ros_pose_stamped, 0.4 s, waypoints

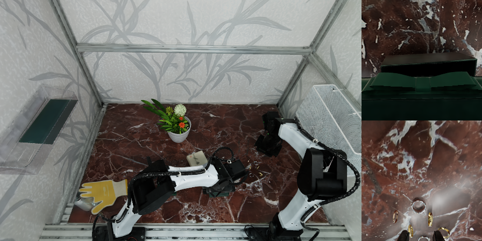R 339 -330 86, 6 -8 -99, -61 -80 3, 23. L 189 -99 51, 19 -16 -97, 3 -99 17, 84. Camera -114 75 885, 63 -1 -77, 0 -100 1
right_pose: {position: {x: 0.3390, y: -0.3303, z: 0.0857}, orientation: {x: 0.946, y: -0.319, z: 0.043, w: 0.028}}
right_gripper: {position: 0.0233}
left_pose: {position: {x: 0.1889, y: -0.0991, z: 0.0509}, orientation: {x: 0.992, y: 0.023, z: 0.093, w: 0.083}}
left_gripper: {position: 0.0840}

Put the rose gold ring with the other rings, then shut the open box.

right_pose: {position: {x: 0.3421, y: -0.3296, z: 0.1019}, orientation: {x: 0.948, y: -0.313, z: 0.058, w: 0.023}}
right_gripper: {position: 0.0241}
left_pose: {position: {x: 0.1889, y: -0.0992, z: 0.0510}, orientation: {x: 0.992, y: 0.023, z: 0.093, w: 0.083}}
left_gripper: {position: 0.0821}
